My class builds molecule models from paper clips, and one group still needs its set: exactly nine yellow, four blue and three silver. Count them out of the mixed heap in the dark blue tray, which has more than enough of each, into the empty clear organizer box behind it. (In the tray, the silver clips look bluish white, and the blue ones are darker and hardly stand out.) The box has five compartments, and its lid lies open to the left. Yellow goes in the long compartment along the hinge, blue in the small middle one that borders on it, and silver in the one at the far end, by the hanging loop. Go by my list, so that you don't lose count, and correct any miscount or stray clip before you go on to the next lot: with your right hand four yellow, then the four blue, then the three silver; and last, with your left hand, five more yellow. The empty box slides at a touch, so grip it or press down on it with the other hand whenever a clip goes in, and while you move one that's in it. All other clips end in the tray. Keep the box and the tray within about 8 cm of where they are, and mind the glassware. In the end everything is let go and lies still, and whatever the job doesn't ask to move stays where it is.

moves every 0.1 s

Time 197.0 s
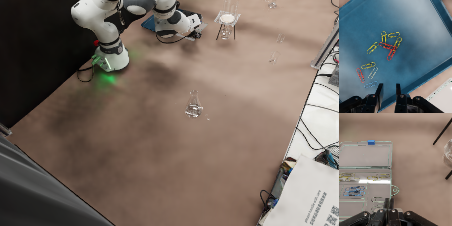C556 R524722546534576555585500447003e465592457 L481713592501600502597498526024e523570672

L449518540500537501500
L460523531500532501500
L478522516499522500500
L489522505500515500500
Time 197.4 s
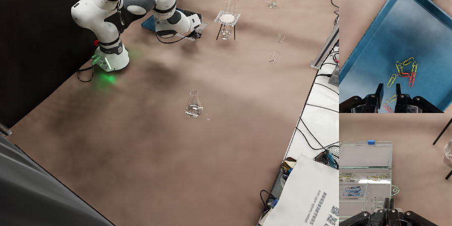C556 R524722546534576555585500447003e465592457 L468716603501600501600499497024e521571673

L496519497500509500500e496511487
L499515494500505500500e498510487
L498512493500503501500
L498511493
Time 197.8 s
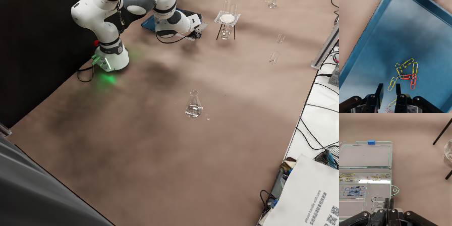C556 R524722546534576555585500447003e465592457 L468718603501600501600499491024e521571672

L498510494
L498511495
L497510495
L497508495
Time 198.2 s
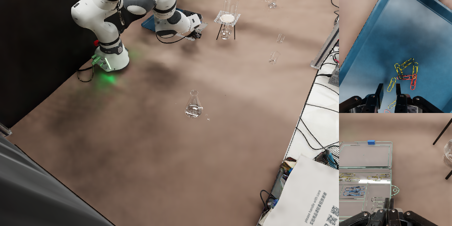C556 R524722546534576555585500447003e465592457 L469720603501600501600499491024e521572671

L497504495
L497501496
L498498498
L499498500
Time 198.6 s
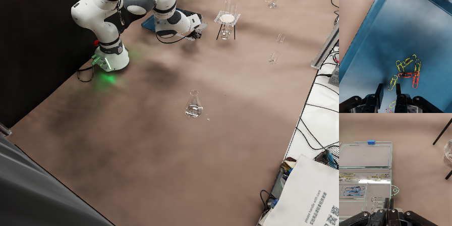C556 R524722546534576555585500447003e465592457 L468721601500600501600500490024e520574669

L500498501
L501498502
L502499502
L502499502
L502499502
L501499502
L501499502
L501499502
L502502502
L502505502
L502506502
L502508502
L502508501
